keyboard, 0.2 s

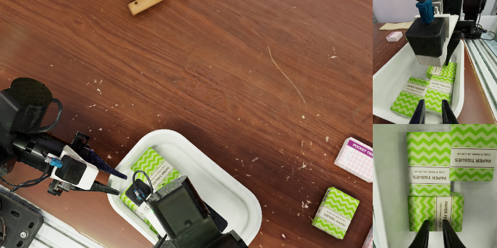R -11 727 -18, -20 97 15, 64 1 77, 16. L -116 695 48, 87 31 -39, -43 6 -90, 20. Camera 774, 0 98 21, 100 0 0

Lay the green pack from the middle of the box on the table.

R> f6 x1 L> r1
